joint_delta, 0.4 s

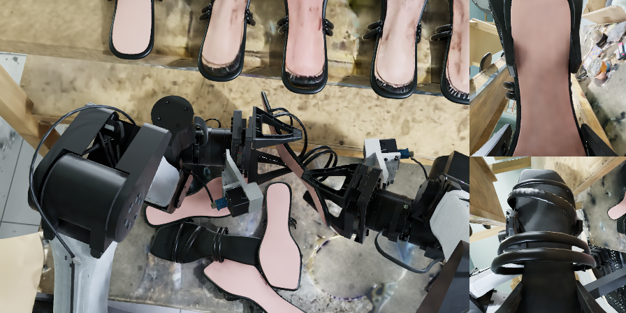R joints -22 96 43 -45 -74 5, 270 -113 368, 33 90 -27, -31 -17 -94, 49. L joints -16 127 43 81 72 74, 331 -82 345, 4 -100 -2, -33 1 -94, 72. Camera 55 -22 1069, 34 3 -94, 9 -100 0

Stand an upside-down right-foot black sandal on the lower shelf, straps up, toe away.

R500487494518506504459 L501498498502498499460
